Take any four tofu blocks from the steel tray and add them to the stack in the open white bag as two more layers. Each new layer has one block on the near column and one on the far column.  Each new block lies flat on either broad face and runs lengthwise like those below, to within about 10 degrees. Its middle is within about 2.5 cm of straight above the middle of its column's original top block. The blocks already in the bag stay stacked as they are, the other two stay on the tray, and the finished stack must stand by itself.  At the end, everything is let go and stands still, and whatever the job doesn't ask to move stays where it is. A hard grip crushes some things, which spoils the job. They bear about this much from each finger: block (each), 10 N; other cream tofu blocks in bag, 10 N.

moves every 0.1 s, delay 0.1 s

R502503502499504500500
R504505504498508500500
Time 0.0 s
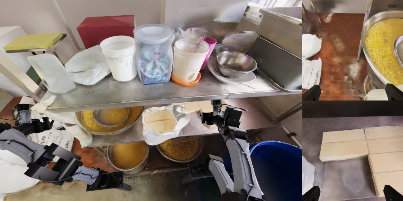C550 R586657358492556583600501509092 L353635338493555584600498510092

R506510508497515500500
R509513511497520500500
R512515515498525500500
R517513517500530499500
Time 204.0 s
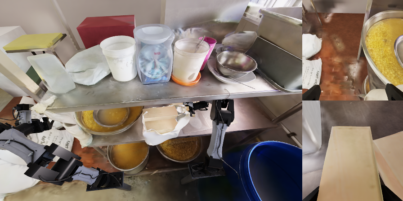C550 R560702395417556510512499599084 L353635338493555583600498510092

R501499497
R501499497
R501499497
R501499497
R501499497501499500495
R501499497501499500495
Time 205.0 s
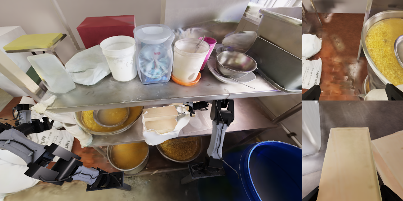C550 R560702395417555510512499599081 L353635338493555583600498510092

R500499497499500500495
R500499497498500500495
R500499498498501500495
R500499498498501500495
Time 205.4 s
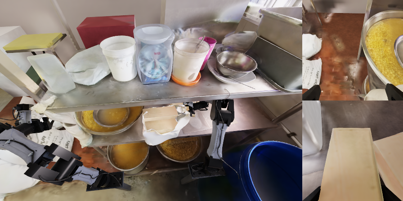C550 R560702395417555510511498599078 L353635338493555583600498510092

R500500499498501500495
R500499499498502500508
R500500499497502500500
R500500499497502500500
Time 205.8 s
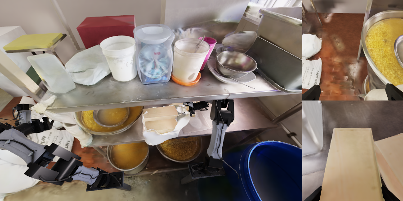C550 R560701394417555510510498599076 L353635338493555583600498510092

R500500499497502500500
R501500499498502500500
R501500499497502500500
R500498499498502500500
R500496499
R500492499498502501500
R500488499498502502500
R500482499498502504500
R500477499498502506500
R499471499499502509500
R499466499499502512500
R499462500500502513500
R498460503502502515500
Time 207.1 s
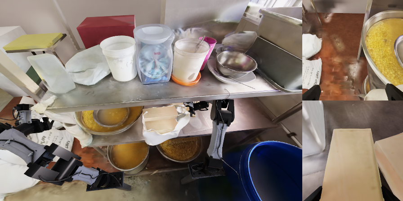C550 R561701392417555507511503599076 L353635338493555583600498510092

R497461507505501514500
R496462511508501513500
R495463514509501512500
R495464514510501512500
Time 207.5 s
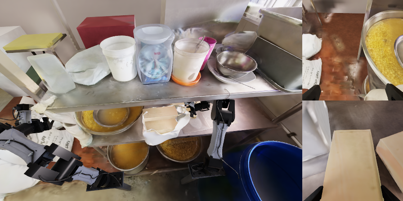C550 R561700391416554505511508599076 L353635338493555583600498510092

R495464515510502512500
R495464515511502512500
R495465515511502511500
R494466516512501511500
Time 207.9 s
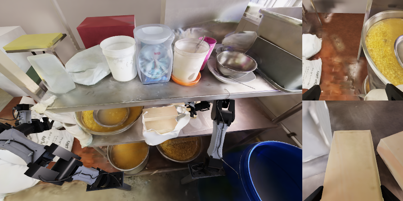C550 R562700390416553504511509599076 L353635338493555583600498510092

R493468514511501511500
R493473511509502511500
R493478506506502510500
R495483504505501507500
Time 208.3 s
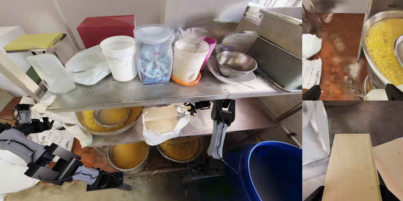C550 R561695393413548508511504599076 L353635338493555583600498510092

R496486503504501505500
R499492502503500501500
R503506499500499495500
R504518498497499493500
